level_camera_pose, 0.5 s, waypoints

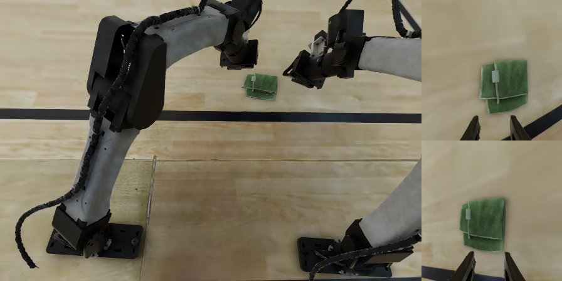R 262 471 489, -30 79 53, 88 45 -17, 33. L 125 462 517, 41 83 39, 91 -34 -23, 34. Camera 562, 4 88 48, 100 -4 0
R566618372470579553588545483033 L531616379541583539591466477034

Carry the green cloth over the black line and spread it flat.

R565616373471578555588545483034 L531616379540583540592467478034
